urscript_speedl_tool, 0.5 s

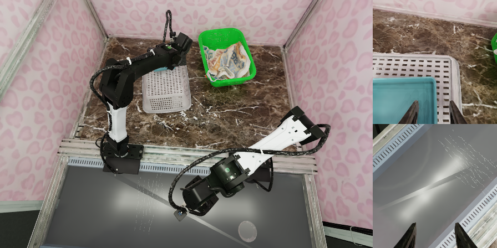R 20 695 -6, -36 89 -29, -65 -1 76, 50. L -63 718 657, -9 74 67, 99 0 13, 39. Camera 862, 0 92 38, 100 0 0

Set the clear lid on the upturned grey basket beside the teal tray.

speedl(in_tool([-0.046, -0.242, 0.031, 0.46, 0.01, -0.86]), a=5) # right
rq_move(50) # right
speedl(in_tool([0.046, 0.000, -0.048, 0.00, -0.01, -0.01]), a=5) # left
rq_move(149) # left
